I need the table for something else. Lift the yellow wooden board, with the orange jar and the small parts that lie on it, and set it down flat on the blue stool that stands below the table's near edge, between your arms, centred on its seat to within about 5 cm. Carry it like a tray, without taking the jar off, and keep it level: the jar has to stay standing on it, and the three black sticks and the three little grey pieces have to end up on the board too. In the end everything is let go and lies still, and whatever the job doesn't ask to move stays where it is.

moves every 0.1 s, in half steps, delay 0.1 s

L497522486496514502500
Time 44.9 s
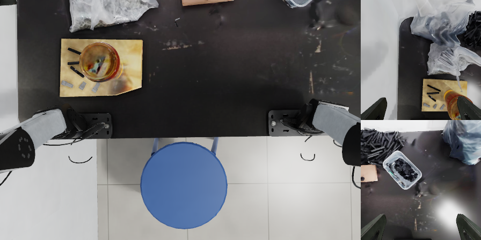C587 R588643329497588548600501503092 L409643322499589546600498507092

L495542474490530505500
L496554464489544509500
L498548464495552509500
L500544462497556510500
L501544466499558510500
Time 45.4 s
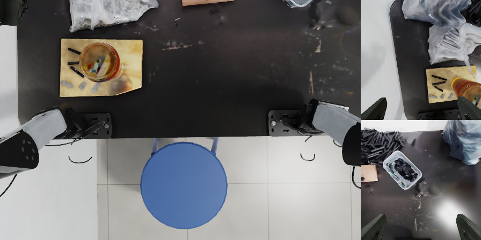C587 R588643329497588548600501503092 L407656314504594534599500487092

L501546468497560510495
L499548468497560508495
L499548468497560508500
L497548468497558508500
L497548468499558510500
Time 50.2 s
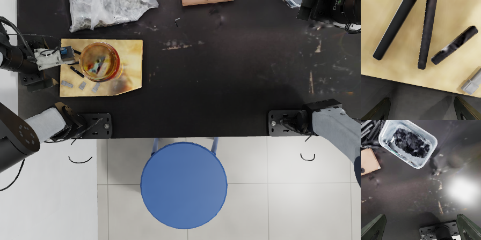C587 R568664314501596528597507475092 L407715293519598501523496403083

R469534475496536502495 L549494507508524477500
R476528478498530502500 L543494506506520479500
R476532478498534504500 L557494506506518475500
R469538475496536504500 L569494505503518472500
R476528480498528502500 L563494504503514474500
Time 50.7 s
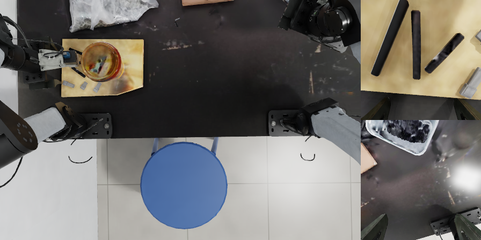C587 R562671309502597522592506462088 L410715294524597501511498401083

R472530479496532502500 L566492501501510474500
R464540478494534505500 L572492501501510474500
R472534481496528502500 L564492499502508476500
R470540479492532503500 L566490499500504478500
R461544474492534505500 L568488499500504480500
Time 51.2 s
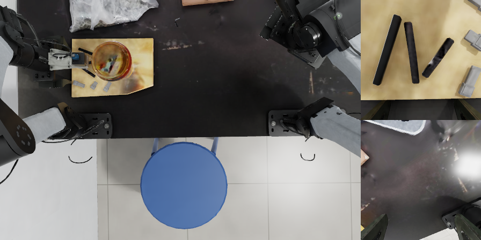C587 R555679303503599516584506447088 L419715295532595499502498400083

R468538477492528505500 L560488498500504482500
R465540473490530505500 L560488498500500482500
R457546470491532507500 L564486499500500484500
R454558464487534507495 L574486498500500484500
R460562464486536505495 L576486500502498484500
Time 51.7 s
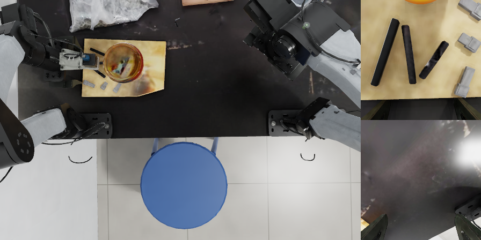C587 R547687298502599510576505436087 L427714294535594496497497400083

R473560469488532505500 L576488500500496484500
R481562472490528503500 L576488500500494484500
R488560477490524503500 L576486500498492482500
R488558479492520503500 L576484500498492482500
R485550489494514501500 L576484498498490482500
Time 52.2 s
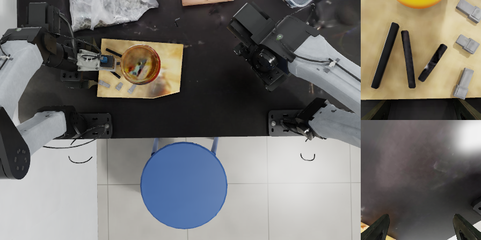C587 R542700293500600503564503424084 L438715294537593496494498400083

R483544496494510501500 L576484498498490482500
R481538506496506498500 L576484496496490484500
R481534510 L574484496494492484500
R487522507 L558484494494492484500
R487516507 L550486495494492484500
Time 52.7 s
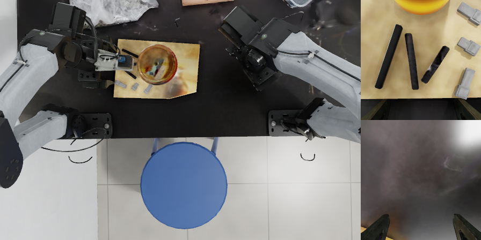C587 R539708294500600500560501420084 L449714294539592497495499400083

R485512510 L548488497497494486500
R483514510 L548490497497494486500
R485508510 L540490494495496486500
R485504510 L535492492495496486500
R483504512 L536496494495496488500
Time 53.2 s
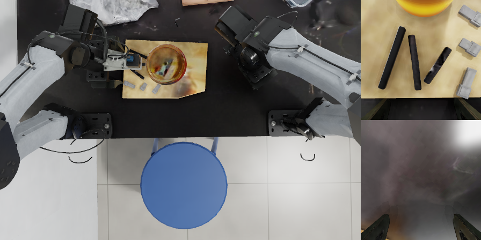C587 R537712295501600499560499420084 L454714295541591499497500400083

R481504514 L536498494495498488500
R480504516 L535500492493498489500
R480500516 L531498491493498489500
R479496514 L527498491493500491500
R479492514505500506500 L521498490493500491500
